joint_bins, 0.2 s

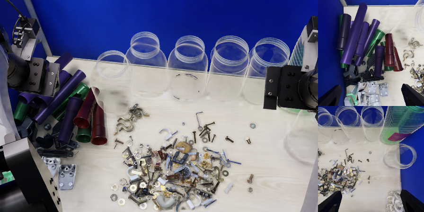R joints -13 77 100 -84 -5 -12, 280 -210 318, 49 -1 -87, 0 -100 1, 92. L joints 31 88 87 -69 13 28, 307 310 215, 38 -2 -92, 0 -100 2, 92. Camera -86 -17 811, 53 8 -85, 14 -99 0

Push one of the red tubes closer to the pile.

128 128 128 128 128 128 255 128 128 128 127 129 128 244
